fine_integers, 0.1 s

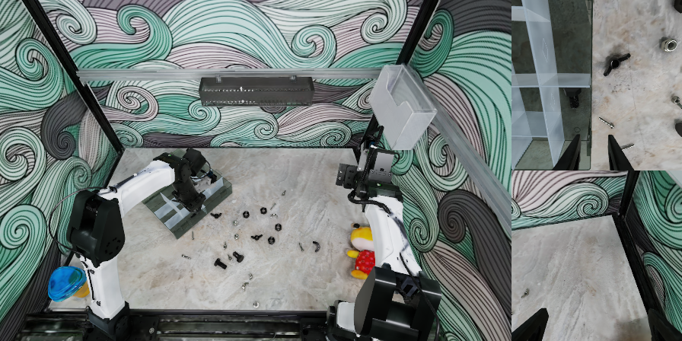R 400 -399 245, 76 -15 -64, -20 -98 0, 92. L 361 141 103, 5 -5 -100, -64 -76 1, 25. Camera -109 -85 866, 64 1 -76, 1 -100 -1
39992,-39946,24476,27559,-2759,13013,9160,36144,14079,10314,29171,-10638,987,2533

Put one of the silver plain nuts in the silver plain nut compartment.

39979,-39921,24454,27562,-2762,13008,9160,35167,10558,10436,28439,-10310,3609,3082
